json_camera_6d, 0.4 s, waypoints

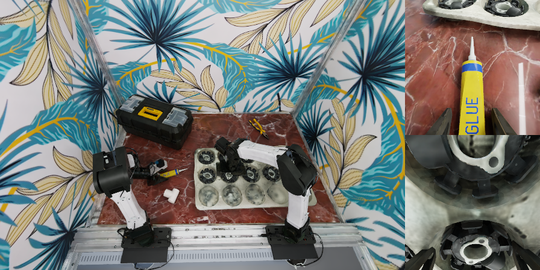R 136 204 907, -2 62 78, 100 -2 4, 92. L -193 207 914, 78 19 60, 27 76 -59, 47. Camera 862, 2 -62 -79
{"right": {"position": [0.136, 0.204, 0.907], "rotation": [-0.039, -0.782, 0.622, 0.999, -0.020, 0.037], "gripper": 0.092}, "left": {"position": [-0.193, 0.207, 0.914], "rotation": [0.561, -0.626, -0.541, 0.272, 0.757, -0.594], "gripper": 0.047}}

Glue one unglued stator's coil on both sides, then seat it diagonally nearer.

{"right": {"position": [0.136, 0.204, 0.907], "rotation": [-0.040, -0.782, 0.622, 0.999, -0.021, 0.038], "gripper": 0.092}, "left": {"position": [-0.193, 0.207, 0.914], "rotation": [0.564, -0.629, -0.534, 0.273, 0.753, -0.599], "gripper": 0.038}}
